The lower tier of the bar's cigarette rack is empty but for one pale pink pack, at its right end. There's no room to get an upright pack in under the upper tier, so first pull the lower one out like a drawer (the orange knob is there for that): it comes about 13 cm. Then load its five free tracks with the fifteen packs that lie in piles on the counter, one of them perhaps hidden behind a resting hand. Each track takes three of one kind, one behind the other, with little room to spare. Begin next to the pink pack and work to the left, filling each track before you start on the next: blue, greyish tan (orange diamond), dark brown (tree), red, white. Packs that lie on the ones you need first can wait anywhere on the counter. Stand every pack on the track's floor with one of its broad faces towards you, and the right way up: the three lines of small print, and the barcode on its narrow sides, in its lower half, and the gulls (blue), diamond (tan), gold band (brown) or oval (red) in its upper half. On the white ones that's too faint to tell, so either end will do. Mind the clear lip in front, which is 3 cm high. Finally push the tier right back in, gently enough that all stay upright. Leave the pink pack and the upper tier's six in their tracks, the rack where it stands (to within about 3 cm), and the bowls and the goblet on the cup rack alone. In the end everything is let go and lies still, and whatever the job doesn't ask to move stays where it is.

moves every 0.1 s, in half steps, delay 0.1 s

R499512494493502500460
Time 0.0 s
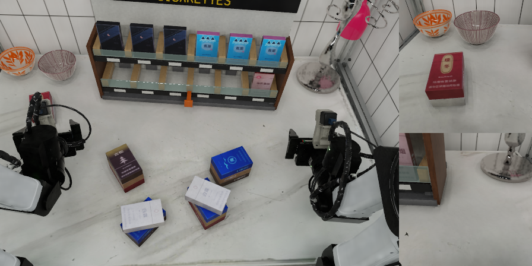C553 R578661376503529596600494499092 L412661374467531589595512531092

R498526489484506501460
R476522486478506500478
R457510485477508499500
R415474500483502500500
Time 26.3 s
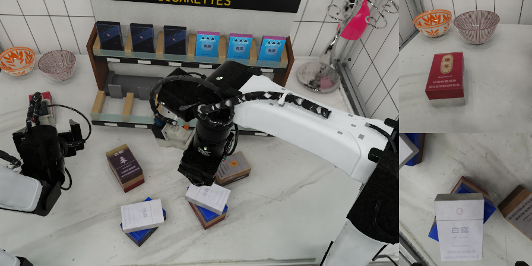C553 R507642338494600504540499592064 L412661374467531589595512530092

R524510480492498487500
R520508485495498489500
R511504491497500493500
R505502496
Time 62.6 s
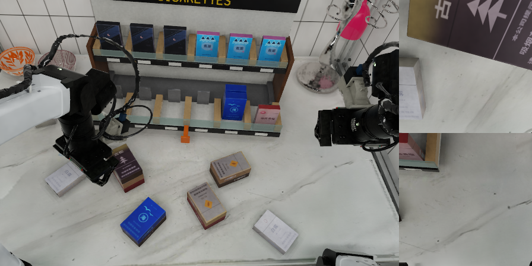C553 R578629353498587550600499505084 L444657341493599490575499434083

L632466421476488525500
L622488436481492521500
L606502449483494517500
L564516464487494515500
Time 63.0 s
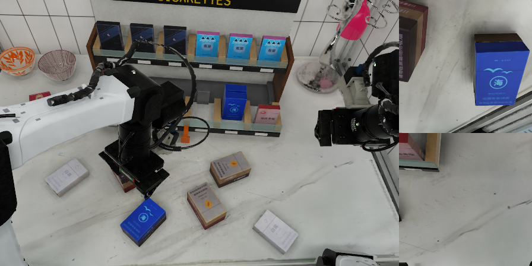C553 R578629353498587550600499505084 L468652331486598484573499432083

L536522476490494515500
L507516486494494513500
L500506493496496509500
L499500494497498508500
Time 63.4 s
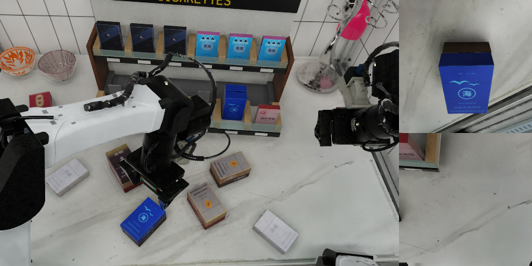C553 R578629353498587550600499505084 L475654328482596480575500434083

L499500494497500508500
L499500494495500507500
L498500496495500507500
L496502495497500505500
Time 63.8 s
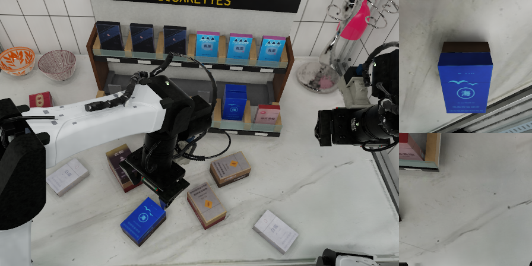C553 R578629353498587550600499505084 L475654328482596479575500434083

L496502495
L495500497
hold
hold
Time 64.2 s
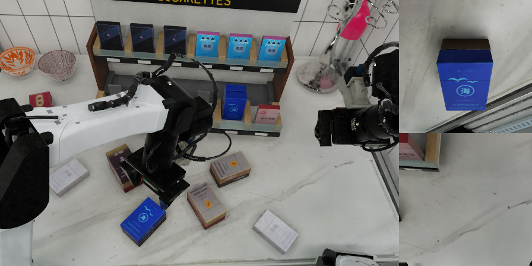C553 R578629353498587550600499505084 L475654327480596478575500434083

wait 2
L502506504
L507510505
L510530507
L513548509501498498500
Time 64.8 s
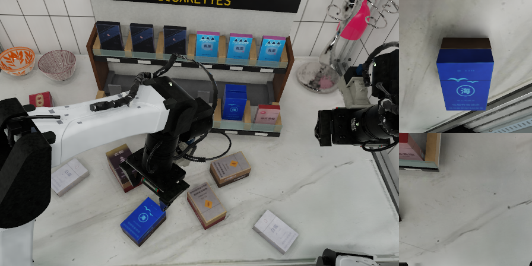C553 R578629353498587550600499505084 L475655327479595477575501434083

L513570509498498499500
L509586504496498502500
L506582502496498502500
L501570498496498502500
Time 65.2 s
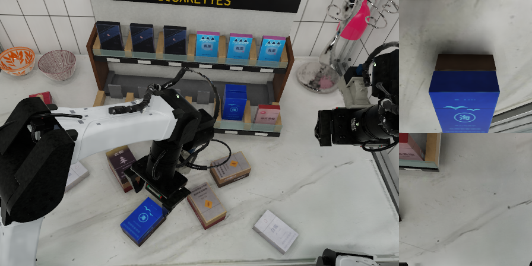C553 R578629353498587550600499505084 L475664327476594475575501434083

L501544498
L501530498499498497500
L502518501
L502512501
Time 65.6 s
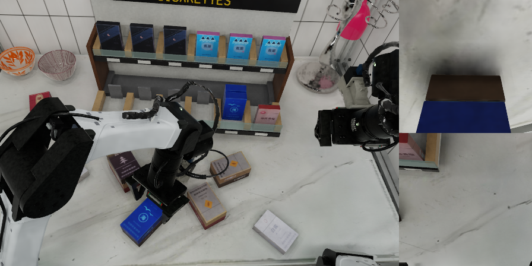C553 R578629353498587550600499505084 L475671327475593473575502434083

L503510499
L501510498
L501508498
L501508498
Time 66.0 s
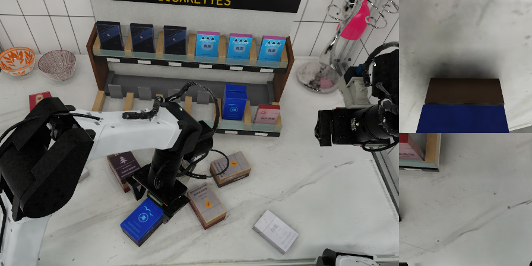C553 R578629353498587550600499505084 L475671327475593474575501434083

L501508498
L500506500
hold
hold
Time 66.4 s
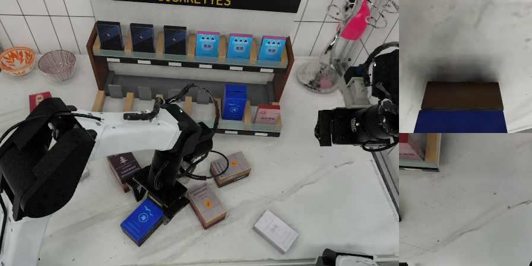C553 R578629353498587550600499505084 L475672326476593473575501434083

hold
hold
L498498499501500503460
L498500499499500502460
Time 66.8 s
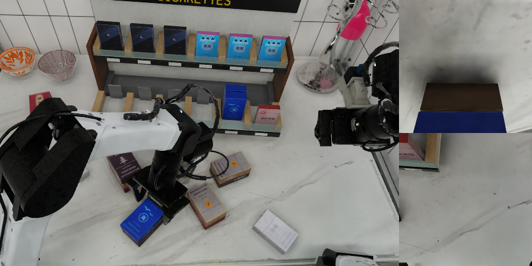C553 R578629353498587550600499505084 L475672327476593473576501434074

L498498499499500502476
L500498500500500500491
L498498499500500500492
L498498499500500500492
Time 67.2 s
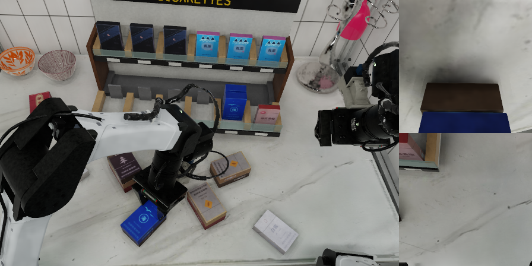C553 R578629353498587550600499505084 L475672326476593473576501435049

L495494497499500502490
L492490494498500503490
L499474502502496501490
L506460509508494498490
L533438537525486485490
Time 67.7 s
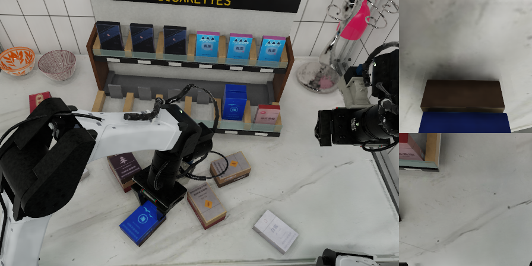C553 R578629353498587550600499505084 L475672326475593472576501435049

L557420566541480472490
L580402592560472459490
L594388614574468449490
L599384624584464446490
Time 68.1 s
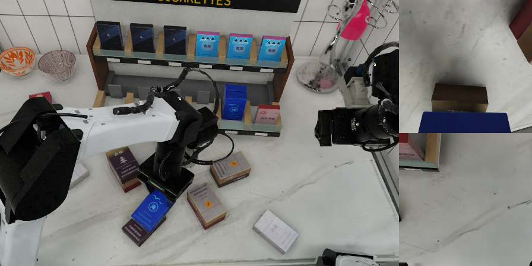C553 R578629353498587550600499505084 L482665333487598485582502443049

L603382629587462444490
L603380629589460445490
L603374629592460444490
L597364627595458447490
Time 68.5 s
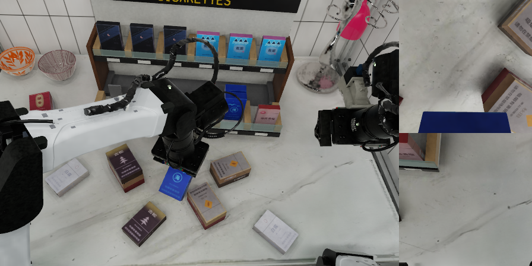C553 R578629353498587550600499505084 L494655346507598519591502458049

L594354628598458446490
L587348621600456447490
L579344618600456447490
L574346612600456450490
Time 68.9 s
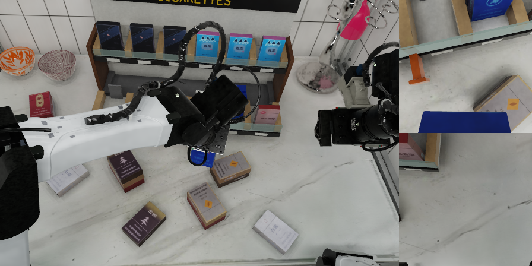C553 R578629353498587550600499505084 L508645360518580557596498473049

L569356604598454453490
L566386594588458461490
L566404584580464465490
L552432580564472474490
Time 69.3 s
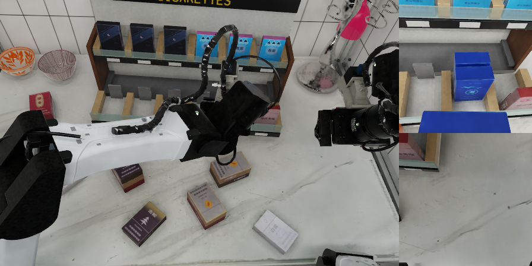C553 R578629353498587550600499505084 L520637373516549586599492486049

L540450576552478480490
L520472562535484488490
L509488550521488495490
L494486540514490497490
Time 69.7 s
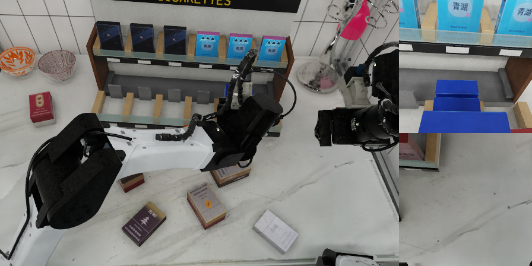C553 R578629353498587550600499505084 L527642382511534593599493491049

L491476530511490498490
L495464521512492494490
L500458514513494492490
L501456513513494492490
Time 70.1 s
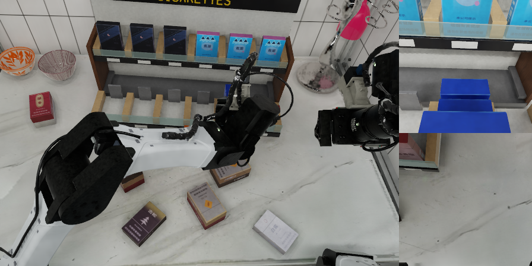C553 R578629353498587550600499505084 L525645385508535594600496493049

L501458513513494492490
L501458513511494491490
L501458513511494491490
L502462511511496491490
L502472508507496493490
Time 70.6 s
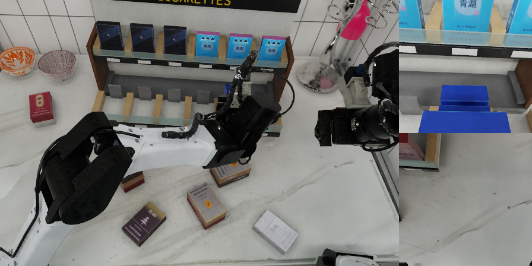C553 R578629353498587550600499505084 L526643386507532594600495494049

L498484506505498496490
L499492504
L499498502
hold
